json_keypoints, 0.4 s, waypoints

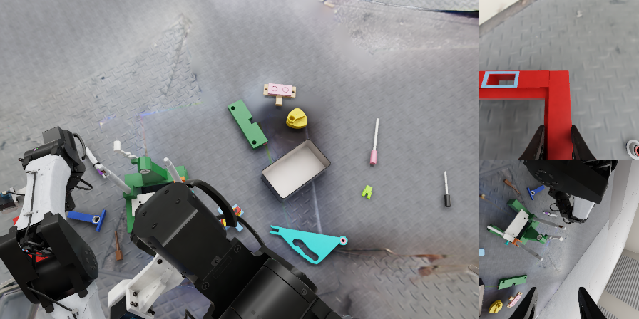R 281 25 422, 57 46 -68, 51 45 73, 42. L 474 355 71, -15 72 -68, 98 21 0, 27. Camera 165 -64 875, 34 -10 -93, -29 -96 0
{"right": {"points": [212.0, -29.8, 503.0, 265.2, 11.1, 398.7, 296.7, 39.4, 444.6]}, "left": {"points": [492.3, 269.0, 152.4, 496.7, 360.2, 71.1, 450.7, 350.2, 70.9]}}

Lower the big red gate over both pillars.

{"right": {"points": [220.5, -29.1, 497.3, 274.5, 14.5, 394.5, 300.3, 47.4, 441.0]}, "left": {"points": [501.2, 263.5, 174.8, 500.6, 351.4, 92.4, 480.9, 348.3, 91.8]}}
